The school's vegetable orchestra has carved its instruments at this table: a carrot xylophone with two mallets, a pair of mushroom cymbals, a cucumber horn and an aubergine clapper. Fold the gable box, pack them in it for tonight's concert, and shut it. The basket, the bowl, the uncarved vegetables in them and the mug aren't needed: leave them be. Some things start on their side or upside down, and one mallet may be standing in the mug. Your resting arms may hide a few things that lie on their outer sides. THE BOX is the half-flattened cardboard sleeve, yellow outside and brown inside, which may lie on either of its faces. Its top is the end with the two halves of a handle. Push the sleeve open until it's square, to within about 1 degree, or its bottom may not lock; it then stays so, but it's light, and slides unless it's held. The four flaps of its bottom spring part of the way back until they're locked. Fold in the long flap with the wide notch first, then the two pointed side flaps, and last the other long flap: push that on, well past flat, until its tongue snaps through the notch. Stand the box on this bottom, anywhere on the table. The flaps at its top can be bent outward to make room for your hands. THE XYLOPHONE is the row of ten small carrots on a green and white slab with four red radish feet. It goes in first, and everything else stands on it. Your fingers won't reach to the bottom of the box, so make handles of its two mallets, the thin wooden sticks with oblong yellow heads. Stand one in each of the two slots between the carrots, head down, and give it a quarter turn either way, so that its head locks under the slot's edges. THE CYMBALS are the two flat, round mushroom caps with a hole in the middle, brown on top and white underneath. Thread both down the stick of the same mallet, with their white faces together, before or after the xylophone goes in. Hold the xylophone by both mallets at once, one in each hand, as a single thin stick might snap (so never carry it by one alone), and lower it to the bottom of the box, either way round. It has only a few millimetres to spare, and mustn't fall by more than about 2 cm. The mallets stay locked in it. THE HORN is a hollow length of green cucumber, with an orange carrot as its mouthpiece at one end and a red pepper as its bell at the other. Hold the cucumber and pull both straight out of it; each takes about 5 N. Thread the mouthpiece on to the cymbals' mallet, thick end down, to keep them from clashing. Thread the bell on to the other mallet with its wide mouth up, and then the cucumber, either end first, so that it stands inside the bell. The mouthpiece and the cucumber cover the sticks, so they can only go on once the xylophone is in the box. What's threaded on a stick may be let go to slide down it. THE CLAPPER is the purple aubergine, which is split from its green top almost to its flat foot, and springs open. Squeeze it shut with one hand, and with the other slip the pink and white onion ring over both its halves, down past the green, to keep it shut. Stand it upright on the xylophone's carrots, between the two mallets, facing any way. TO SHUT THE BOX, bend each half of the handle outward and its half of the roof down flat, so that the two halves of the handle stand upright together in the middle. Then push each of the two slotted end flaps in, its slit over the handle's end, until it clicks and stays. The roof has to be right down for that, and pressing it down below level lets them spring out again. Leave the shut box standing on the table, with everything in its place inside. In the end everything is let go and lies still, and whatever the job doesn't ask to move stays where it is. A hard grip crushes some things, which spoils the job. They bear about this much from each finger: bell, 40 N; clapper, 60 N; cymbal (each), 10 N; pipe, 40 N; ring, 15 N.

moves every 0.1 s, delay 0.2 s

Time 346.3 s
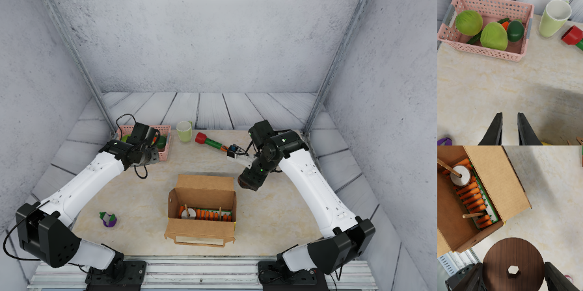C548 R523655347469594516546500589066 L431661378486578561597499523018

R454507500505472508500
R453508499505472508500
R454507498505472509500
R454507498504472510500
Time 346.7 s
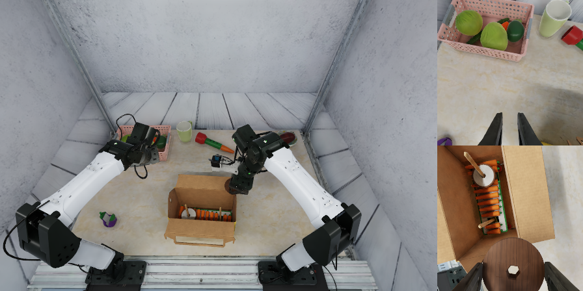C548 R511660345464593505518502598066 L431661378486578561597499523018

R453507498504473510500
R452506498504472511500
R453502498505474512500
R457498500505477512500
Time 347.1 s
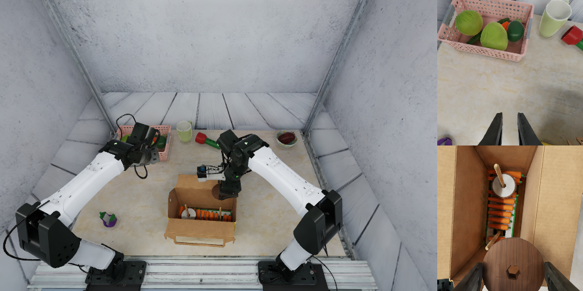C548 R499667342463592492490504599065 L431661378486578561597499523018

R463495500505480512500
R472492502504487511500
R476492501503489510500
R477492501503490509500
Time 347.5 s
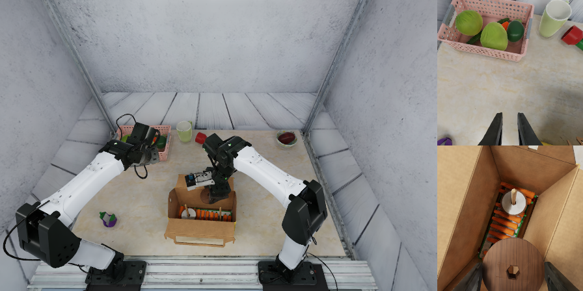C548 R490671340461591485469502595065 L431661378486578561597499523018

R476492501503490509500
R478493500502491508500
R480493501502493508500
R480492501502493508500
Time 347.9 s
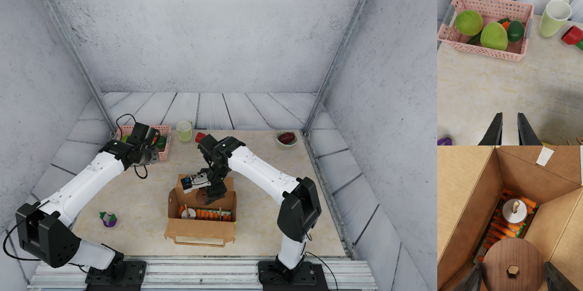C548 R486672340460590482461501592065 L431661378486578561597499523018

R480493501502493508500
R481492501502494508500
R484492501501496508500
R486490502501498507500
